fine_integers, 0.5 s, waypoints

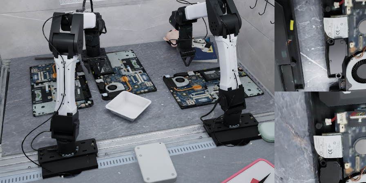R 385 -261 78, 10 -13 -99, -99 5 -11, 43. L 367 155 103, 13 0 -99, -1 -100 0, 43. Camera -885 269 880, 79 -19 -58, -23 -97 0
38520,-26139,7761,21403,-22657,2499,4332,36732,15456,10317,-31349,199,-2013,4303

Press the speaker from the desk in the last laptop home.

40014,-24342,6660,20947,-21947,1545,4328,36751,15448,10319,-31347,199,-2006,4362
